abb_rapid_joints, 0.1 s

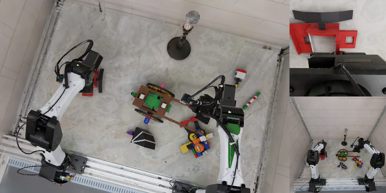R joints 6 105 90 -65 -29 -71, 369 -185 155, 9 49 -87, -98 19 0, 10. L joints -7 115 87 -66 -14 -110, 364 297 69, -4 25 -97, -98 -19 -1, 6. Camera 236 -15 1139, 13 3 -99, 24 -97 0
T_ROB_R: MoveAbsJ [5.6,105.3,89.8,-65.1,-28.7,-70.6], vmax, fine, tool0;
T_ROB_R: g_MoveTo 9.8;
T_ROB_L: MoveAbsJ [-7.5,115.3,87.4,-66.3,-14.3,-110.2], vmax, fine, tool0;
T_ROB_L: g_MoveTo 6.0;

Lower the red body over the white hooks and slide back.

T_ROB_R: g_MoveTo 0.0;
T_ROB_L: MoveAbsJ [-7.7,114.3,90.4,-70.4,-14.2,-109.8], vmax, fine, tool0;
T_ROB_L: g_MoveTo 0.0;
